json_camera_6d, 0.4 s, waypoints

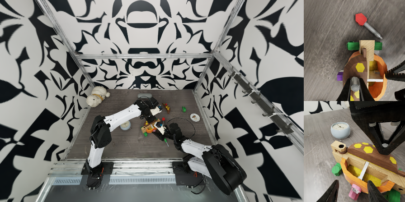R 25 225 743, -79 -8 60, 49 -68 55, 46. L -4 146 768, 22 48 85, 54 67 -52, 12. Camera 801, 1 -63 -78
{"right": {"position": [0.025, 0.225, 0.743], "rotation": [-0.369, -0.728, -0.578, 0.486, -0.681, 0.548], "gripper": 0.046}, "left": {"position": [-0.004, 0.146, 0.768], "rotation": [0.814, -0.571, 0.110, 0.537, 0.666, -0.518], "gripper": 0.012}}

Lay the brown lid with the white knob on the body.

{"right": {"position": [0.025, 0.226, 0.743], "rotation": [-0.369, -0.727, -0.579, 0.486, -0.682, 0.547], "gripper": 0.046}, "left": {"position": [-0.001, 0.147, 0.768], "rotation": [0.813, -0.571, 0.111, 0.535, 0.660, -0.527], "gripper": 0.000}}
